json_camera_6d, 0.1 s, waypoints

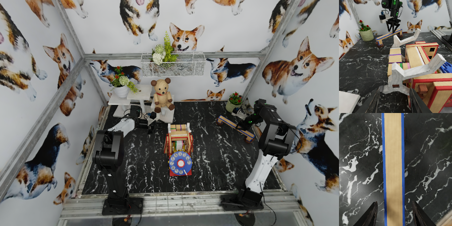R 472 86 983, -27 41 87, 69 -55 47, 50. L -41 77 870, 97 11 23, 5 80 -59, 42. Camera 884, 0 -65 -76
{"right": {"position": [0.472, 0.086, 0.983], "rotation": [-0.673, -0.728, 0.129, 0.688, -0.553, 0.470], "gripper": 0.050}, "left": {"position": [-0.041, 0.077, 0.870], "rotation": [0.251, -0.585, -0.771, 0.050, 0.804, -0.593], "gripper": 0.042}}

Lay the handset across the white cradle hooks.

{"right": {"position": [0.468, 0.088, 0.991], "rotation": [-0.679, -0.724, 0.122, 0.681, -0.558, 0.474], "gripper": 0.050}, "left": {"position": [-0.041, 0.077, 0.870], "rotation": [0.245, -0.585, -0.773, 0.037, 0.802, -0.596], "gripper": 0.043}}
